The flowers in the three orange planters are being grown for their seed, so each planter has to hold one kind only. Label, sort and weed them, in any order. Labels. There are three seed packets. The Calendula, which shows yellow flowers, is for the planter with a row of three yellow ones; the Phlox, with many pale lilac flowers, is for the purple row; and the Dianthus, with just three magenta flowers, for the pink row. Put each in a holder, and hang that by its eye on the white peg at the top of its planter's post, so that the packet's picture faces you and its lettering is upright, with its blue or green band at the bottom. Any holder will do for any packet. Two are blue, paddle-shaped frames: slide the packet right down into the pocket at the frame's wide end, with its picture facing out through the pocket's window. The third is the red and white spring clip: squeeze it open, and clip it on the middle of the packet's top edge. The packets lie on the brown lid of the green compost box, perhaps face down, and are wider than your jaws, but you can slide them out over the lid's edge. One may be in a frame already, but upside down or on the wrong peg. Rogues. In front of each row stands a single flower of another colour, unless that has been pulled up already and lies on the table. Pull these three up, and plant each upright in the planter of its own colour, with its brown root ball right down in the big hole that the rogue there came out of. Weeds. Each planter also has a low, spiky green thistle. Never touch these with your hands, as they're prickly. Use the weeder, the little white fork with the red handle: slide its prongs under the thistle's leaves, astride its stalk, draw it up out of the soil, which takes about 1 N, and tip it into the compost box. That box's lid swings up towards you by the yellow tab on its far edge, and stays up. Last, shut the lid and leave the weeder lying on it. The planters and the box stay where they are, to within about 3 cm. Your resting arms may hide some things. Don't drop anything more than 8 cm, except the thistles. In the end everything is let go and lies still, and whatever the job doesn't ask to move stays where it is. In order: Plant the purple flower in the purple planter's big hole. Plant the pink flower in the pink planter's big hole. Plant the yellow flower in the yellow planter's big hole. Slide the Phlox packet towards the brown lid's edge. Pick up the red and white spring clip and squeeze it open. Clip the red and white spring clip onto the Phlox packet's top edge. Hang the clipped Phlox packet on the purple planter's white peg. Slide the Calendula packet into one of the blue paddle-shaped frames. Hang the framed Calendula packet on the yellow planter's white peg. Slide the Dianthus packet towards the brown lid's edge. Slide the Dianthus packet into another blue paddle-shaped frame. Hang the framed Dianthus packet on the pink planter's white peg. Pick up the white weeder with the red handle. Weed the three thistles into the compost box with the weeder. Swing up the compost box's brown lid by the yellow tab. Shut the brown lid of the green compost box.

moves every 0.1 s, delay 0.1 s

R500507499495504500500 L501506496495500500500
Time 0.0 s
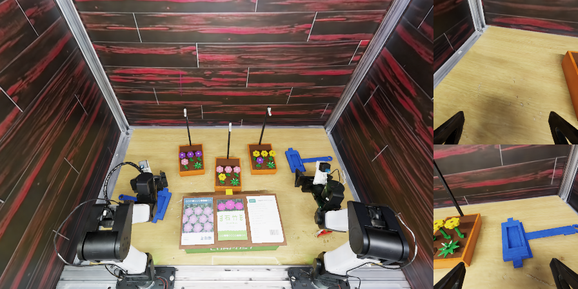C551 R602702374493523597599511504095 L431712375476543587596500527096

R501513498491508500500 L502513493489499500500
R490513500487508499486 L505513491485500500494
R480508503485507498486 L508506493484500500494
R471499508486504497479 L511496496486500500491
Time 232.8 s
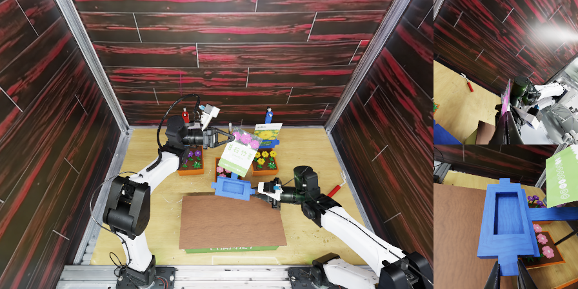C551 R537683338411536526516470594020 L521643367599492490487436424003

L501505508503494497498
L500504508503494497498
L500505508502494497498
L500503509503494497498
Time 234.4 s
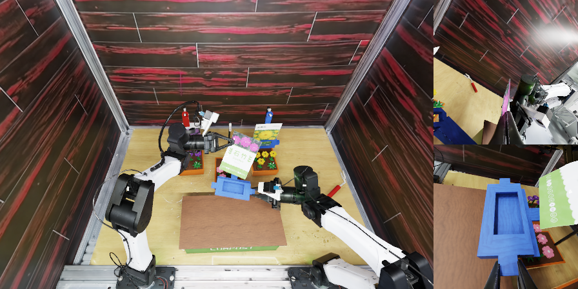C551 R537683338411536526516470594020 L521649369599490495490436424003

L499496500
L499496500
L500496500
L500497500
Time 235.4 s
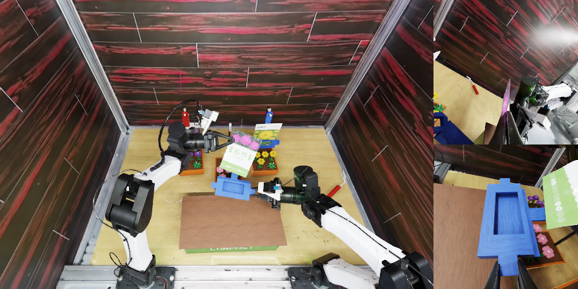C551 R537683338411536526516470594020 L521648369599490495490438422003

L501520504499497506498
L501522504499496507498
L500517501499496505498
L499511497500497503498
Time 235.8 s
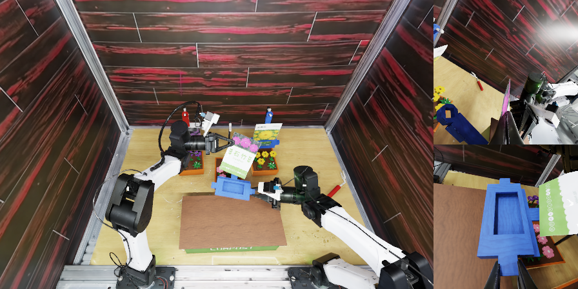C551 R537683338411536526516470594020 L521654371600495498495437423003

L498507494
L497506491
L497507488498499501498
L497507486497499501498
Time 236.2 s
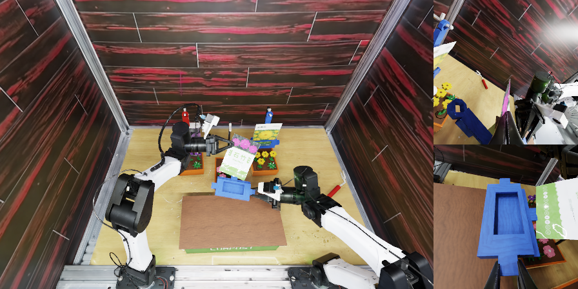C551 R537683338411537526515471594020 L521656372600496501498437423003

R500498501 L497506485497500501498
R499497502 L497505484497502501498
R499497502 L498506484497503501498
R499497502 L499506483497504501498
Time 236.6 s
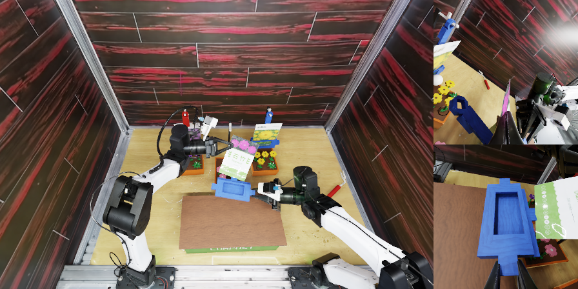C551 R537684337411538525515472595020 L520657371600497504501436423003

R500497502 L501506484497503500498
R500497502 L504505486498502500498
R499497502 L508505486498502499498
R499497501 L511504485497503499498
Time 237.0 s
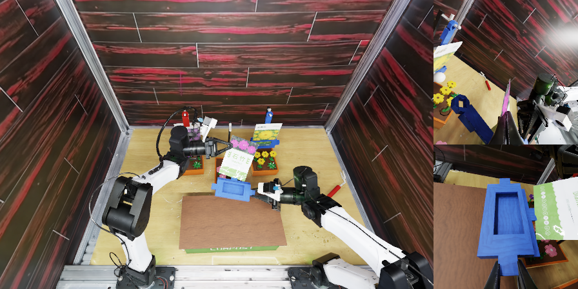C551 R537684337411537526515471595020 L520658372600496507503436423003

R500498501 L514506483497504499498
L514508483496504500498
L510508484496502499498
L506507485495500498498
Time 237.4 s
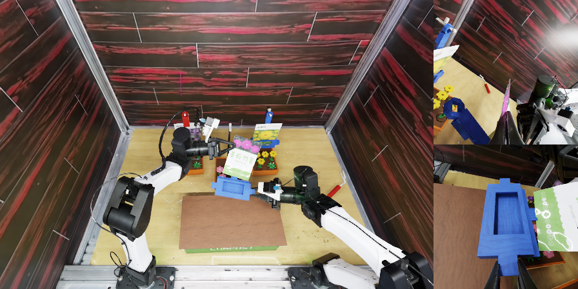C551 R537683338411536526515470594020 L523656371600494508502438422003

L501508485494498497498
L499506483494498496498
L497504480495498496498
L496502479496498496498
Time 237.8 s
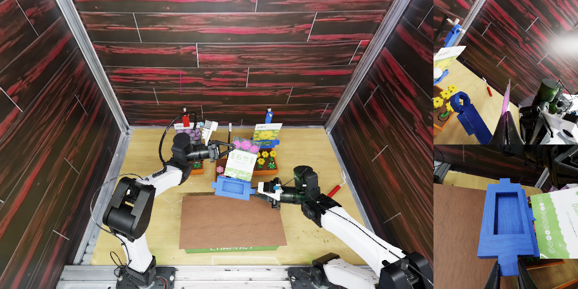C551 R536683338411536526515469594020 L522659371598491515506435424003

L495502478496498496498
L494503478496497496498
L496511478490499498498
L497518479484501499498
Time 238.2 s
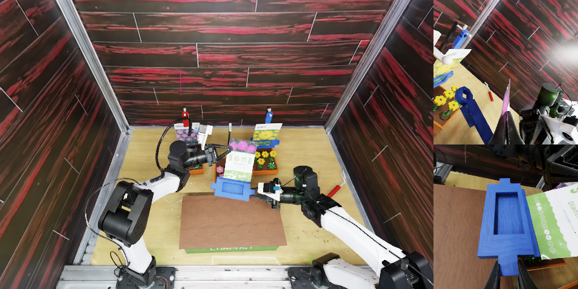C551 R536683337410536525514470594020 L519659369596488524510433426003

L498523481479503501498
R501502500 L497523485477503501498
L496526483474504502498
R501502501 L495529482473505503498
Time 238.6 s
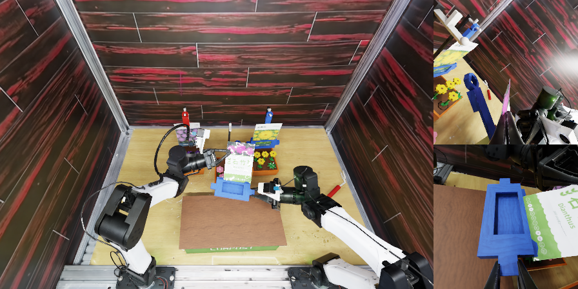C551 R536683337410536525514470594020 L518663368595490529511424437003

R501501502 L496526481477506503498
R501500503 L495525480479507504498
R501500503 L495525479480507503498
R501500504 L495524477480507503498
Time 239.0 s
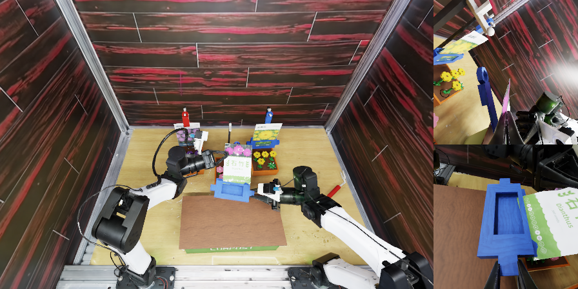C551 R536683336410536524513471595020 L516666368594495533513415449003

R501500503 L497523475482507503498
R501500503 L499521473484508503498
R501500503 L500521471485509502498
R501500503 L502520470487509502498
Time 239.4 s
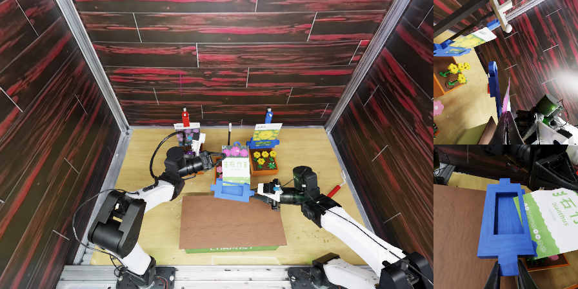C551 R536683336410536524513471595020 L514668368593499537515410459003

R501500503 L503519471488510502498
R501499503 L505517472490511502498
R500498502 L506515473491512502498
R500498502 L506515473492512502498
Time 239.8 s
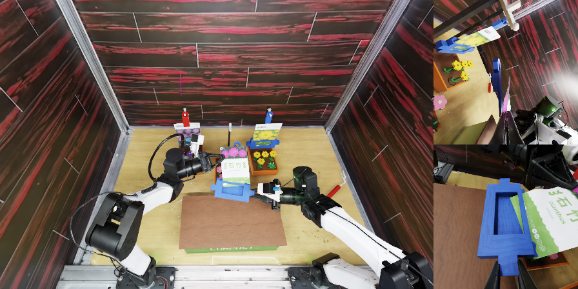C551 R536683337410537525514471595020 L513669367592501538516409462003

R500498501 L507515472492512501498
R500498501 L507514472492512501498
R500497501 L508513473493512501498
R500497501 L508511474494512501498
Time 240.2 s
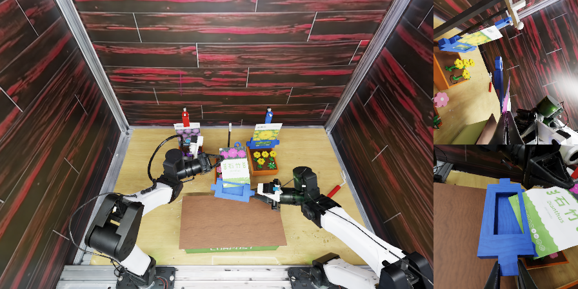C551 R536684337411537525515471595020 L512670367592501539517408464003

R499497501 L505510478495508499498
R499497500 L501508482495503498498
R499497500 L502505487498503498498
R498497500 L504499492502504498498
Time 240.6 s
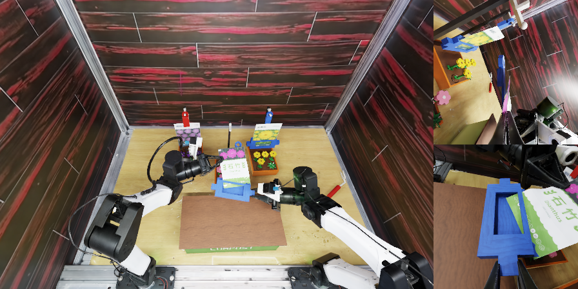C551 R536684337411537526515471594020 L511671367591501541517408466003

R499497499 L507494496506506498498
R499498498 L508492499509506499498
R498500496 L509490501512507500498
R498500495 L508486501516507500498
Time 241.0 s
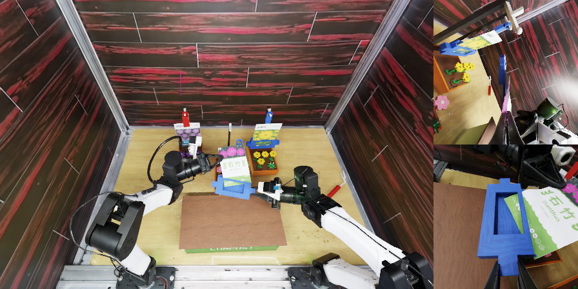C551 R537683339411536529517468593020 L512670368591498541516409462003

R497501494498497500490 L509483502518508500498
R497502493497497500490 L509480502518508500498
R498502493497498500490 L508477503519508500498
R498503494497498500490 L507476504519508500498
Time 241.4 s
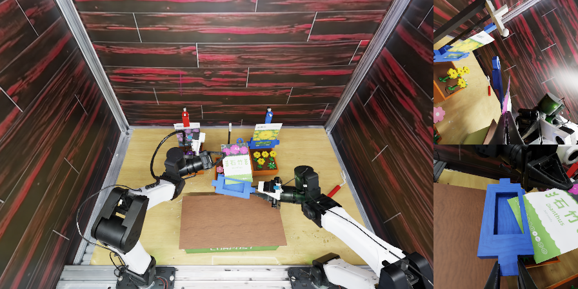C551 R537682339411536529517467593020 L514667369594495534514414451003

R499503494497498500490 L506475505519507499498
R499505495496498500490 L505476506518506499498
R499505496496499499490 L504476504517505499498
R500505497497499499490 L503475502517504499498
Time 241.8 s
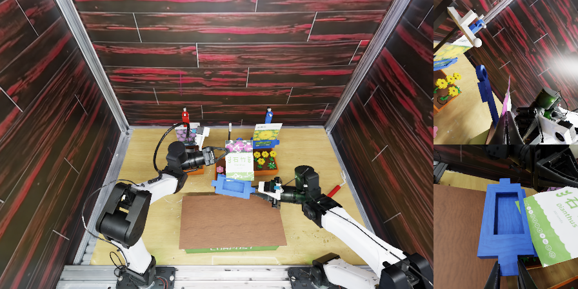C551 R537682339411535528517467593020 L517662370596492525509421439003

R500505498 L502474499516504499498
R500504498 L502475499515503499498
R500504499 L501476497514502498498
R500503499 L500477496513500498498
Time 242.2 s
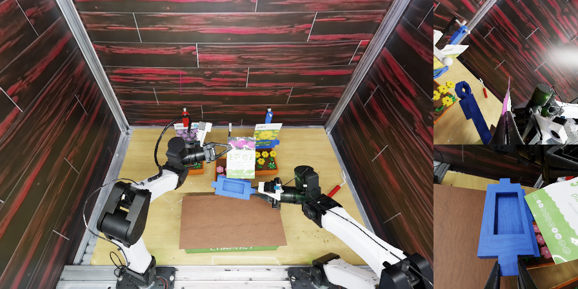C551 R537682338411536527516469594020 L519657369598489519505428430003

R500502500 L499477495512500498498
R500502500 L499472493513500497498
L498472493512499497498
L498474494511499497498
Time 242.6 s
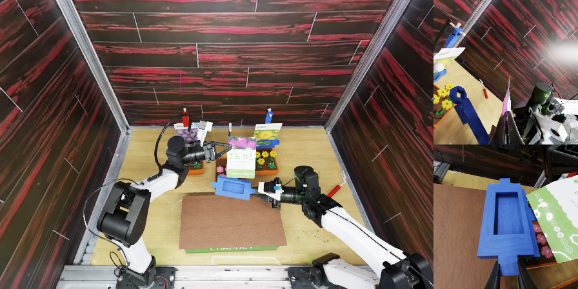C551 R537682338411536527516469594020 L519655369598489517505432427003

L498476495509499497498
L498479497508499497498
L498480498507499497498
L498480498507499497498
L498482498507499497498
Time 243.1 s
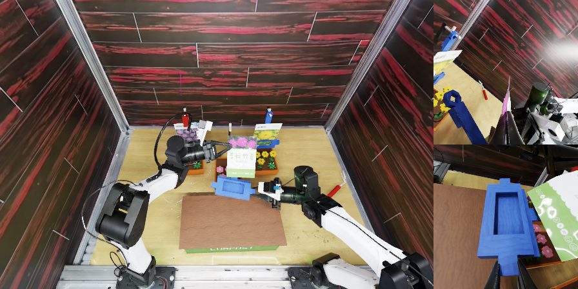C551 R537683338411536527516469594020 L519653368598487516504434425003

L499486498506499498498
L499492499503499499498
hold
hold
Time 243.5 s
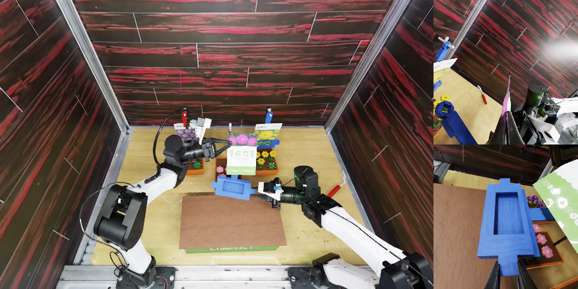C551 R537683338411536527516469594020 L519649367598484516503439421003

L500502502
L500502501
L500502501
L500502501
L500502501
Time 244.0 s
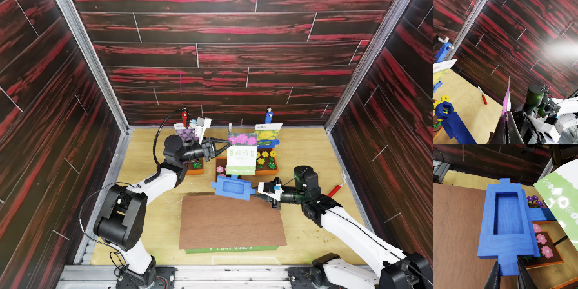C551 R537683338411536527516469594020 L518649367597484516503439421003

L500502501
L500502501
L500502500
L500502500
hold
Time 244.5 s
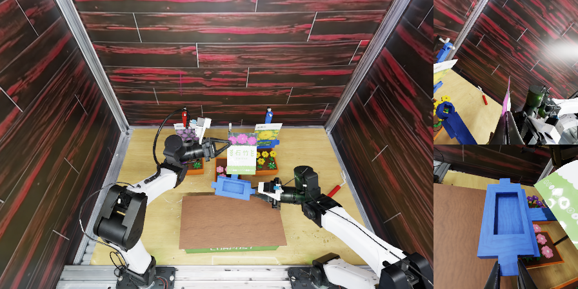C551 R537683338411536527516469594020 L518649367597484517504439421003

hold
hold
L503501501501505504498
L505501503501510508498
L507500504502514512498
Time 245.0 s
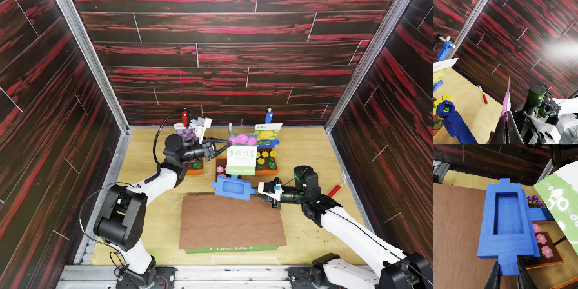C551 R537683338411536527516469594020 L519648367598486515503439421003

L507506506500516514498
L506518505497513513498
L504526506494512513498
L503528506493512513498
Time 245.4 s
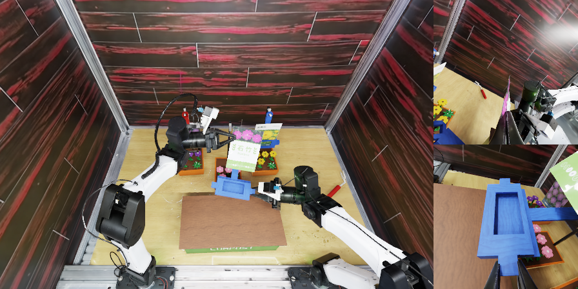C551 R537683338411536527516469594020 L522642368600494502499445416003

L502522507494512512498
L501520506495512511498
L498521503494509508498
L497523502494506505498
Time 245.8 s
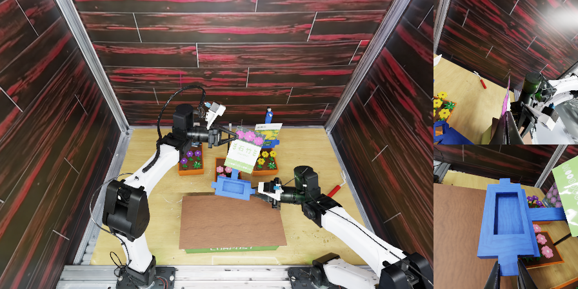C551 R537683338411536527516469594020 L524643369600505493497446416003

L496523501493504503498
L496518503494503502498
L496516504495503501498
L496514505495502501498
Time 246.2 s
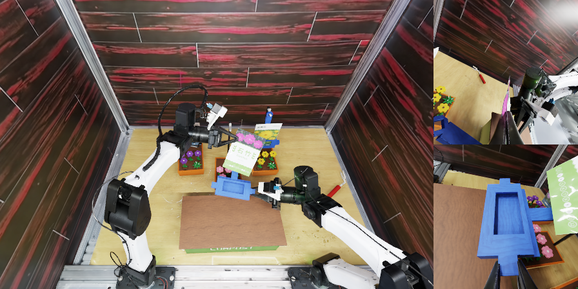C551 R537683338411536527516469594020 L524646368599508490496443418003

L497510504496502500498
L498504502
hold
L500497499
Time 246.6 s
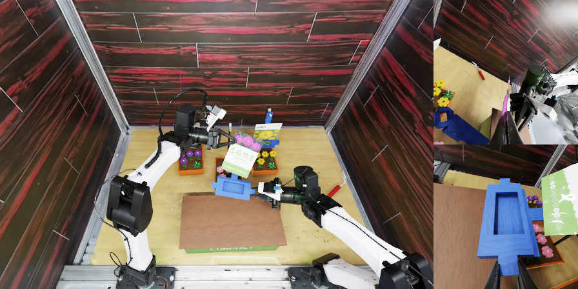C551 R537683338411536527516469594020 L523649369599508488495440420003

L500498500
L500498501
L500498501
L500498501
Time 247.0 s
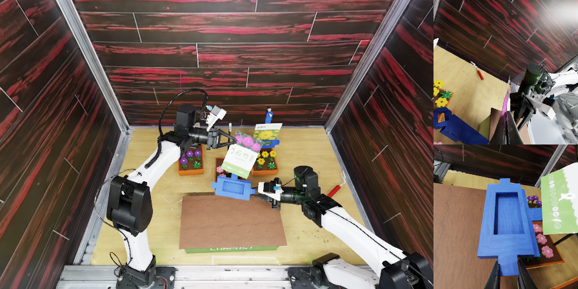C551 R537683338411536527516469594020 L523649369599508487495440420003

hold
hold
L500501501503499500498
L500503501504499499498
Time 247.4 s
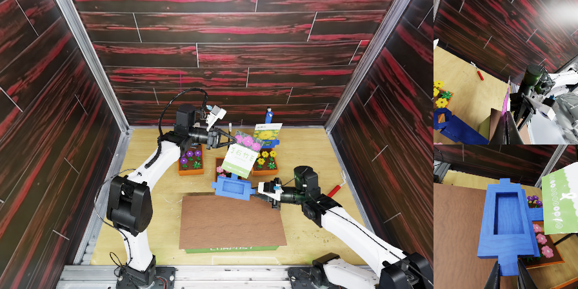C551 R537683338411536527516469594020 L523649369599508487494440420003

L499507502504499499498
L498513501504499500498
L497519500500499501498
L497521499498499501498
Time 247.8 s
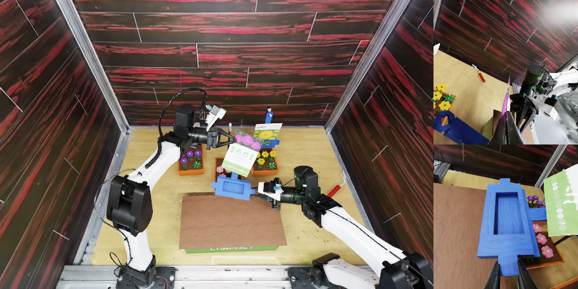C551 R537683338411536527516469594020 L523649370599507488494443418003

L497521497497499502498
L497520496497499502498
L497517494496498502498
L497517493495498502498
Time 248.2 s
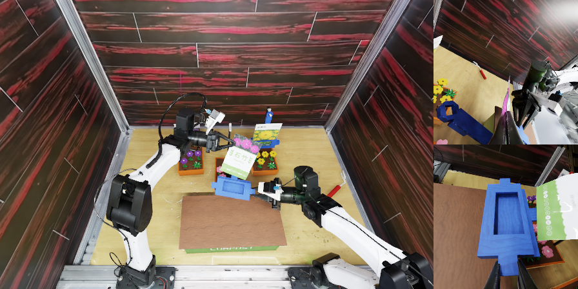C551 R537683338411536526516470594020 L522654370599507488495441419003

R500498501 L497515491495498502498
R500495503 L498510489495499502498
R500493503 L498507488496500502498
R500493504503501501490 L499506487496501502498
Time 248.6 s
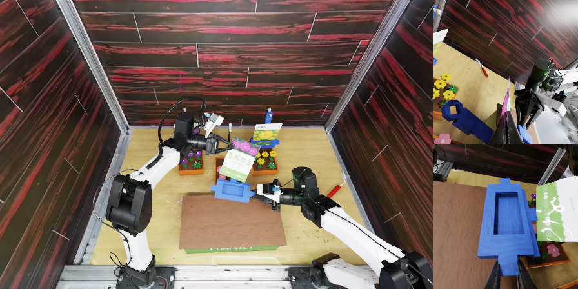C551 R536685337411538525514472595020 L521657370599508490497440420003

R500493504503501501490 L502505489496500501498
R500493504503501501490 L505504491497498500498
R500493504503501501490 L508504492497498500498
R500493504503501501490 L511503492497498500498
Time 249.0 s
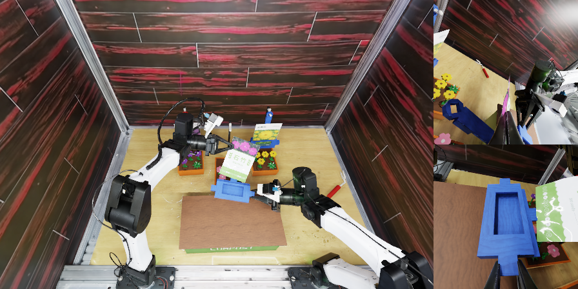C551 R536685337411538525514472595020 L521658370599508492498440420003

R500494503 L514504489
R500496502 L516507486
R500497501 L512505486497499499498
R500497500 L508502487497497498498
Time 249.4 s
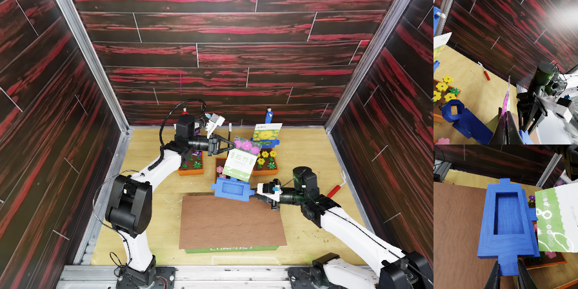C551 R536684337411537526515470594020 L523658371600507495500440420003

R500497500 L504501486497496497498
R500497500 L501500485497495496498
R500498500 L499501483497494496498
L498502483496494496498
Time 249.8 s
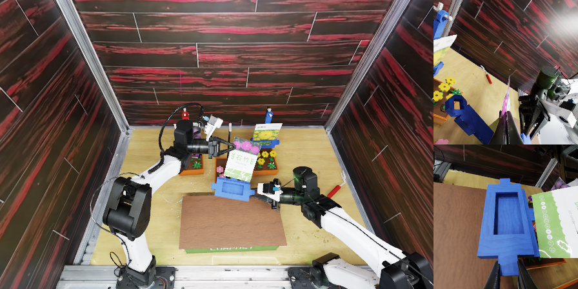C551 R536683337411537526515469594020 L522658370600503502503439421003

L497503483496494496498
L496504483495495496498
L496511482490497498498
L496517481484499499498
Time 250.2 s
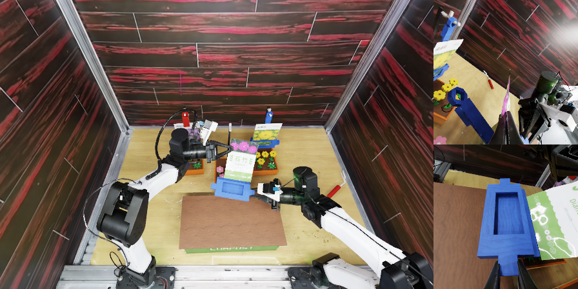C551 R536683337411537526515470594020 L520658368599498511508437423003

L496524482478501501498
L496526485476501502498
R501502500 L496527484474502503498
R501503501 L495529482473503504498
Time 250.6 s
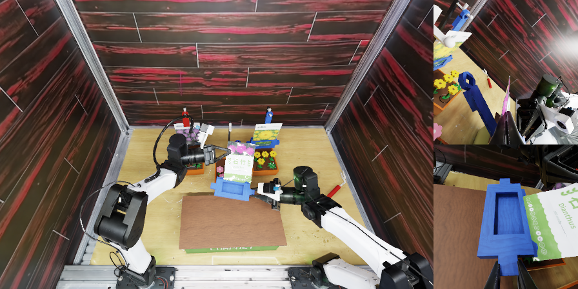C551 R536682337410536526515469594020 L518662368599499516510427432003

R501503502 L497527481477504504498
R501502502 L496527479478505504498
R501502502 L496527478479505504498
R501502502 L496527477479505504498
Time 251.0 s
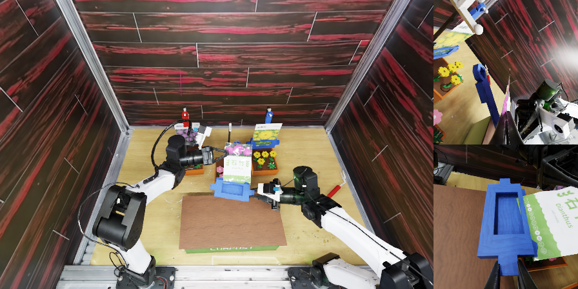C551 R536682337410536525514470594020 L516665368598502519513418444003

R501502502 L498525474481506503498
R501502502 L500523472483507503498
R501502502 L502523470484507503498
R501502502 L503521469485508503498
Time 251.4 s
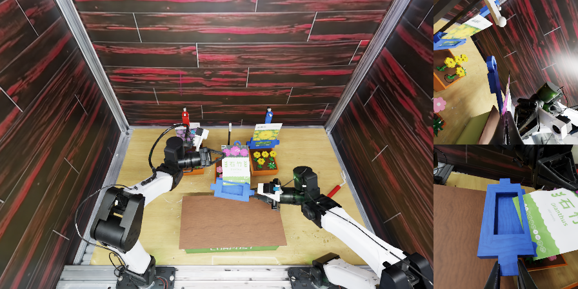C551 R536682337410536525514470594020 L514667368598505522515413453003

R501501502 L505520470487509503498
R501501501 L506519471489510502498
L507518471490510502498
L507518471490510502498
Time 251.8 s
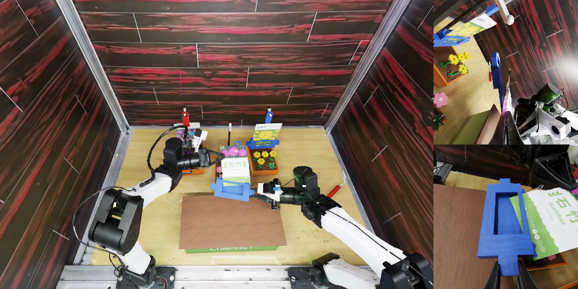C551 R536683337410536526515470594020 L513668368597506523516411457003

L508517471491511502498
L508516471491511502498
L508516471491511502498
L508516471491511502498
L504514475492507500498
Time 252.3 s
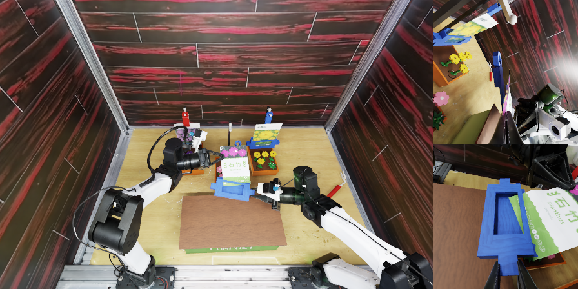C551 R536683337411536526515470594020 L513669368597507524516411458003

L501512479493502498498
L502507485496502498498
R500498501 L504501492500503498498
R499498501 L507495496505505499498
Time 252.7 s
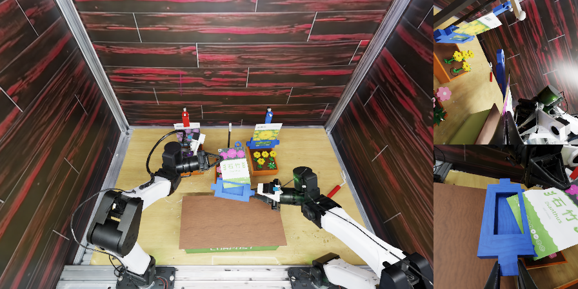C551 R536683337411537526515470594020 L511670367596506527516409461003

R499498500 L507492499509505499498
L508490501512506500498
R499501497 L509488502515506500498
R499501496498498500490 L509486503517507500498
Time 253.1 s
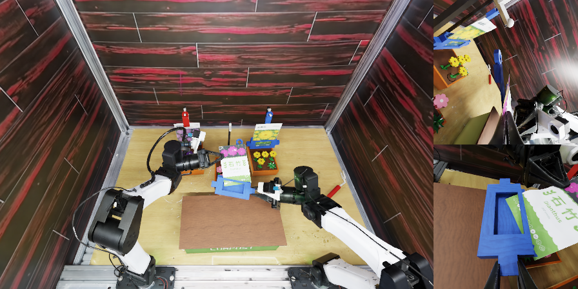C551 R537683339411536529517467593020 L512668368597503525515413454003

R498502495497498500490 L510485504517507501498
R498502494497497500490 L510483506518507501498
R498502494497497500490 L510482507517506501498
R498504494497497500490 L509483508516504501498
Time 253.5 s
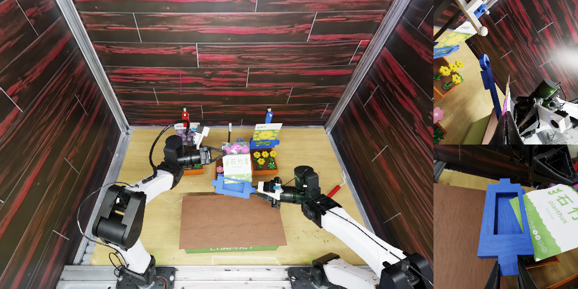C551 R537682339411535529517466593020 L515663369599500516510420440003

R499505493496497500490 L508485508515504501498
R499506494496498500490 L508485506514503501498
R499505495497498499490 L507485505513503501498
R500505497 L507485502512502501498
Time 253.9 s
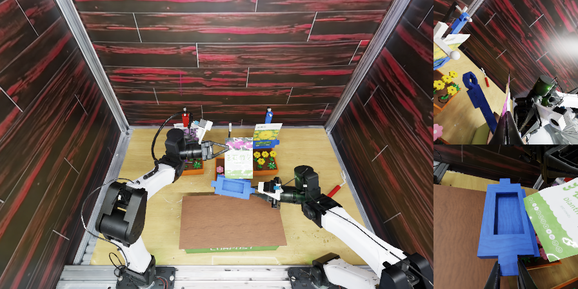C551 R536682338411535528516468593020 L517658370599499511506428431003

R500504498 L506484501512502500498
R500503500 L505485499511501500498
L504484498510500500498
L503482496510499499498
